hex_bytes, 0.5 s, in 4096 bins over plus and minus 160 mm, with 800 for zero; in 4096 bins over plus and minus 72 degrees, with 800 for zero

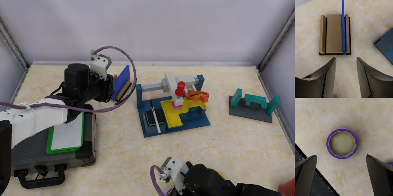R 110 642 128, -48 81 33, 56 0 83, 81. L -137 598 499, 39 45 80, 90 0 -44, 34. Camera 719, 1 79 61, 100 -2 0

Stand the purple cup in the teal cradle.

8038048008018067FF0EE8008008008008008009A8
